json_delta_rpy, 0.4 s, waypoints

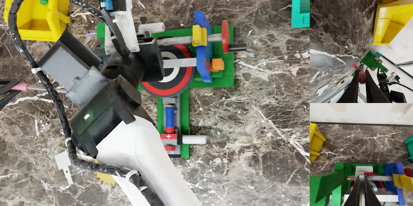R 450 24 133, 67 3 -74, 5 -100 0, 10. L 375 329 85, 43 -66 -61, 67 -21 71, 15. Camera 299 -189 692, 7 32 -95, 3 -95 -32

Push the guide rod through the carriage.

{"right": {"position": {"x": 3.4, "y": 1.9, "z": 1.8}, "rotation": {"roll": 0.4, "pitch": -1.1, "yaw": -0.6}, "grip": 0.00}, "left": {"position": {"x": 72.7, "y": 11.0, "z": 12.3}, "rotation": {"roll": -5.1, "pitch": -0.6, "yaw": 7.2}, "grip": 0.00}}
